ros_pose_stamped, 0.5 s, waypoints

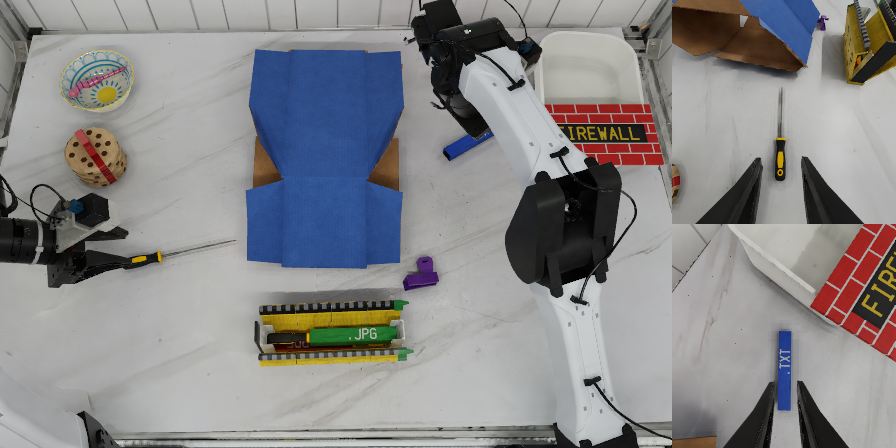R 516 -225 78, 26 -42 -87, -84 -54 1, 24. L 297 312 74, 17 -74 -65, -97 -24 1, 41. Camera -7 6 846, 40 0 -91, -1 -100 0
right_pose: {position: {x: 0.5156, y: -0.2254, z: 0.0780}, orientation: {x: 0.848, y: -0.464, z: 0.221, w: 0.128}}
right_gripper: {position: 0.0245}
left_pose: {position: {x: 0.2969, y: 0.3124, z: 0.0740}, orientation: {x: 0.717, y: -0.559, z: 0.324, w: 0.262}}
left_gripper: {position: 0.0410}

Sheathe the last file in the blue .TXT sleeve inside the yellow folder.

right_pose: {position: {x: 0.5205, y: -0.2293, z: 0.0399}, orientation: {x: 0.847, y: -0.466, z: 0.221, w: 0.128}}
right_gripper: {position: 0.0419}
left_pose: {position: {x: 0.3005, y: 0.3071, z: 0.0391}, orientation: {x: 0.713, y: -0.551, z: 0.344, w: 0.265}}
left_gripper: {position: 0.0419}
